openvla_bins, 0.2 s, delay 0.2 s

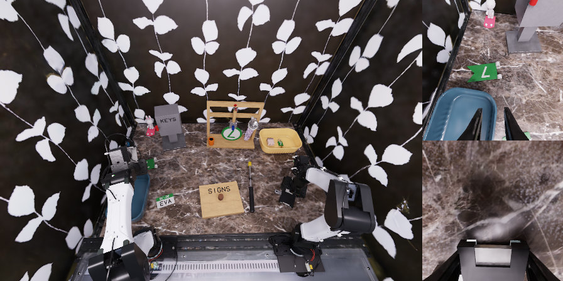R 407 267 905, 2 57 82, 88 37 -28, 69. L -324 106 784, -13 -8 99, 98 -14 12, 27. Camera 873, 1 -64 -77

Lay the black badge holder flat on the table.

127 121 111 121 128 128 154 128 128 128 128 128 128 73
